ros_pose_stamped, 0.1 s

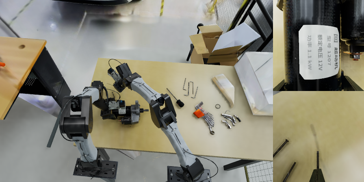R 492 192 46, 36 48 -80, 83 -55 4, 3. L 304 180 30, 5 -47 -88, -100 -9 0, 73. Camera -109 30 918, 54 3 -84, 8 -100 1
right_pose: {position: {x: 0.4916, y: 0.1916, z: 0.0462}, orientation: {x: -0.833, y: -0.453, z: -0.290, w: 0.132}}
right_gripper: {position: 0.0027}
left_pose: {position: {x: 0.3042, y: 0.1804, z: 0.0302}, orientation: {x: 0.715, y: -0.655, z: 0.183, w: 0.165}}
left_gripper: {position: 0.0732}

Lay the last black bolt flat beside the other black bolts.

right_pose: {position: {x: 0.4829, y: 0.1872, z: 0.0165}, orientation: {x: -0.834, y: -0.466, z: -0.261, w: 0.143}}
right_gripper: {position: 0.0179}
left_pose: {position: {x: 0.3020, y: 0.1798, z: 0.0242}, orientation: {x: 0.715, y: -0.654, z: 0.180, w: 0.167}}
left_gripper: {position: 0.0320}
